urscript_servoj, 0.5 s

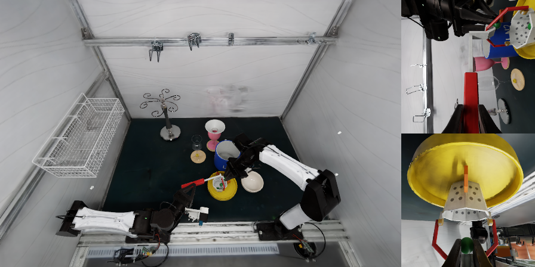R joints 31 90 72 -64 -38 103, 205 -62 155, -22 58 -79, -93 -36 0, 16. L joints -92 31 16 7 -58 87, 133 94 219, 82 -56 -7, -2 10 -99, 18. Camera -131 64 888, 64 -1 -77, -2 -100 0
servoj([0.5372, 1.5662, 1.2611, -1.1207, -0.6557, 1.8034]) # right
rq_move(212) # right
servoj([-1.6081, 0.5427, 0.2731, 0.1229, -1.0124, 1.5238]) # left
rq_move(206) # left

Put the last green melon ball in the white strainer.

servoj([0.5388, 1.5682, 1.2316, -1.0828, -0.6452, 1.8217]) # right
rq_move(219) # right
servoj([-1.6060, 0.5399, 0.2875, 0.1042, -1.0076, 1.5243]) # left
rq_move(255) # left
